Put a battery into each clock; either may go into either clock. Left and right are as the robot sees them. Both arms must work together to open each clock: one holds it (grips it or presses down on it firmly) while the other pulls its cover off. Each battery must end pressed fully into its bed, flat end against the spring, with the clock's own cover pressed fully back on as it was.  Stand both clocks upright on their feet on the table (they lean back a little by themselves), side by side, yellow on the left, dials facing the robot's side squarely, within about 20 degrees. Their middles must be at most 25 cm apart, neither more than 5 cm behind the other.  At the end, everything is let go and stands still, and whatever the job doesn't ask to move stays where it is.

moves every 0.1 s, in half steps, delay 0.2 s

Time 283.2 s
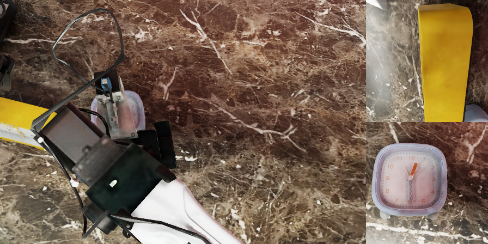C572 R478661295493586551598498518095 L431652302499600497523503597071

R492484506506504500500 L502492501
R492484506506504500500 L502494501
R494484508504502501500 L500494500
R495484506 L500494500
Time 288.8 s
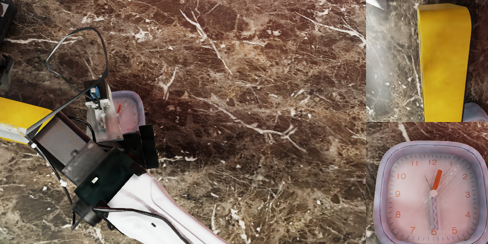C572 R471677299493585553599498516095 L431651302499600498523502597071

R510540501
R510534501
R510528501
R512522502
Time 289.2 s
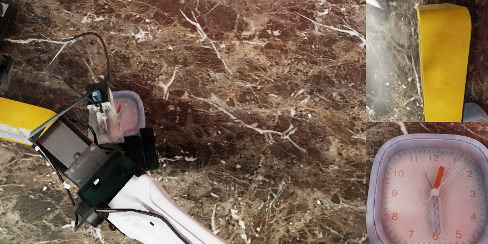C572 R471680299493585553599498516095 L431651302499600498523502597071

R510520501
R511520499
R511520499
R513520500
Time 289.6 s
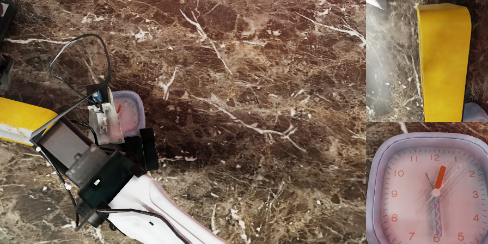C572 R471680299493584553599499516095 L431651302499600498523502597071

R513520500
R511520499
R511520499
R511520499
R513520500
R513520500
R511518499
R510516501
R510516501
R510514501
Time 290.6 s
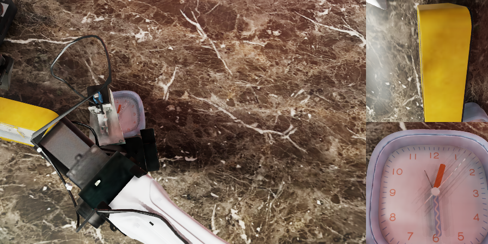C572 R472681299493585553599498516095 L431651302499600498523502597071

R510514501
R510514501
R510514501
R510514501
R508512499
R506510500
R503504500
R500500500
hold
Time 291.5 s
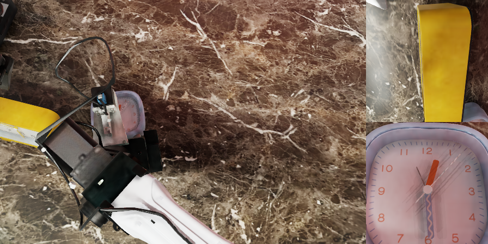C572 R473683299494585552599498516095 L431651302499600498523502597071

hold
R500502513
R499502526
R496502536
R489492538
R484482531502496504500
R484482518500494503500
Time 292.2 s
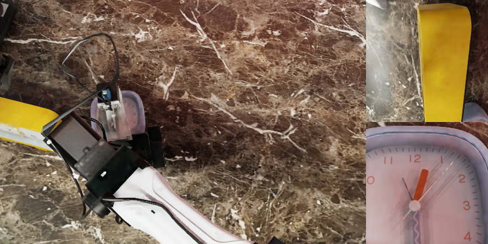C572 R474686303496585552599497513095 L431651302499600498523502597071

R487484515499494502500
R487488515499494502500
R489490517499494502500
R489490517497494503500
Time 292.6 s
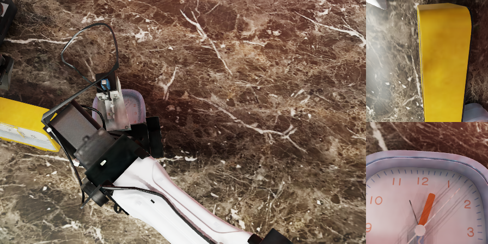C572 R473685306496585553599497513095 L431651302499600498523502597071

R488490514497494503500
R488490508497494503500
R487488502499494502500
R487488500499494502500
